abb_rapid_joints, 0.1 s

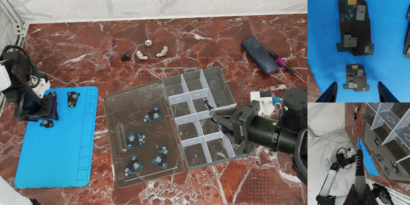R joints 21 51 31 -11 -32 86, 238 -118 196, 49 75 -44, -43 -23 -87, 13. L joints 12 109 68 -49 0 10, 321 374 20, 0 0 -100, 4 -100 0, 59. Camera 5 -9 726, 46 6 -89, 1 -100 -6
T_ROB_R: MoveAbsJ [20.6,50.8,30.8,-11.4,-32.1,85.6], vmax, fine, tool0;
T_ROB_R: g_MoveTo 13.2;
T_ROB_L: MoveAbsJ [11.9,109.3,67.8,-48.5,0.3,10.5], vmax, fine, tool0;
T_ROB_L: g_MoveTo 59.5;

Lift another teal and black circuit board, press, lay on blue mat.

T_ROB_R: MoveAbsJ [20.6,51.0,31.3,-11.7,-32.2,85.5], vmax, fine, tool0;
T_ROB_R: g_MoveTo 0.0;
T_ROB_L: MoveAbsJ [11.8,105.0,66.1,-48.4,0.5,10.8], vmax, fine, tool0;
T_ROB_L: g_MoveTo 60.4;
